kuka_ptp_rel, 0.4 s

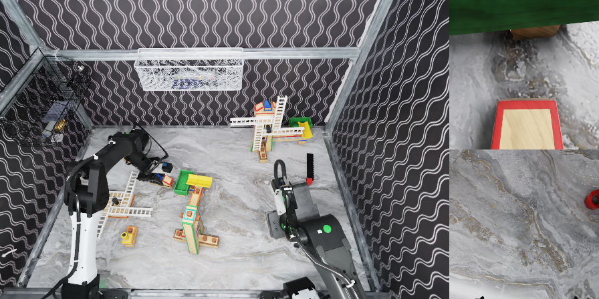R joints 16 48 58 -69 0 0, 196 -255 211, 49 13 -86, 25 -97 0, 57. L joints -1 139 113 -69 30 100, 437 163 25, -13 -48 -87, -97 26 0, 31. Camera -101 -108 914, 62 1 -79, 1 -100 -1

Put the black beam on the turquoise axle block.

R: PTP_REL {A1 2.62, A2 -2.53, A3 -3.92, A4 6.68, A5 -5.92, A6 1.18}
R: GRIP(57.9)
L: PTP_REL {A1 -0.54, A2 -4.50, A3 2.05, A4 -4.03, A5 -0.82, A6 -1.14}
L: GRIP(0.2)
